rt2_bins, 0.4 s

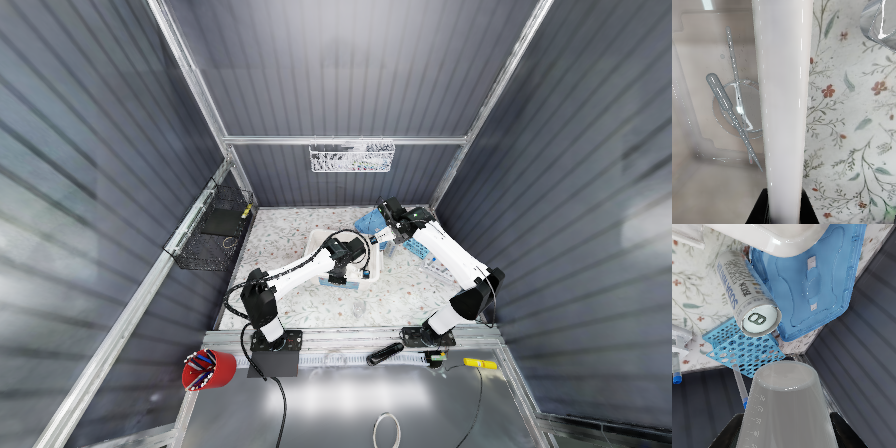R 350 -195 277, 54 -26 -80, 82 37 43, 50. L 201 53 167, 13 -2 -99, -98 15 -13, 15. Camera -121 68 902, 63 -1 -77, -2 -100 0

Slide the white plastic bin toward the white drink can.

0 128 128 128 128 128 128 131 128 129 128 129 127 128 255
